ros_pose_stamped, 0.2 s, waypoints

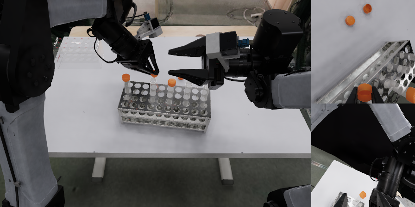R 270 -24 241, 1 100 0, 87 -1 48, 40. L 376 23 109, -4 -60 -80, -54 -66 52, 20. Camera -56 14 549, 59 0 -81, 0 -100 0
right_pose: {position: {x: 0.2702, y: -0.0235, z: 0.2413}, orientation: {x: -0.361, y: -0.608, z: -0.610, w: 0.357}}
right_gripper: {position: 0.0395}
left_pose: {position: {x: 0.3759, y: 0.0230, z: 0.1087}, orientation: {x: 0.909, y: -0.272, z: 0.071, w: 0.307}}
left_gripper: {position: 0.0198}

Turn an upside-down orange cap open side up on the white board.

right_pose: {position: {x: 0.2699, y: -0.0231, z: 0.2411}, orientation: {x: -0.362, y: -0.609, z: -0.611, w: 0.353}}
right_gripper: {position: 0.0393}
left_pose: {position: {x: 0.3608, y: 0.0165, z: 0.1573}, orientation: {x: 0.857, y: -0.249, z: 0.144, w: 0.427}}
left_gripper: {position: 0.0074}
